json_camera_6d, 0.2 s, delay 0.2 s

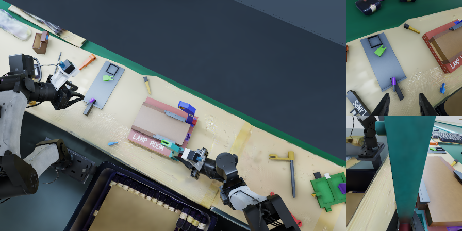R 17 136 988, -88 -31 35, 41 -88 25, 16. L -319 -75 960, 60 -3 80, 59 69 -42, 43. Camera 1053, 0 -27 -96
{"right": {"position": [0.017, 0.136, 0.988], "rotation": [-0.234, -0.362, -0.902, 0.408, -0.879, 0.247], "gripper": 0.016}, "left": {"position": [-0.319, -0.075, 0.960], "rotation": [0.533, -0.727, -0.433, 0.592, 0.686, -0.422], "gripper": 0.043}}

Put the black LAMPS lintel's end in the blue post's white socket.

{"right": {"position": [0.017, 0.136, 0.988], "rotation": [-0.235, -0.363, -0.901, 0.408, -0.879, 0.248], "gripper": 0.000}, "left": {"position": [-0.381, -0.101, 1.030], "rotation": [0.334, -0.935, -0.117, 0.913, 0.352, -0.207], "gripper": 0.044}}
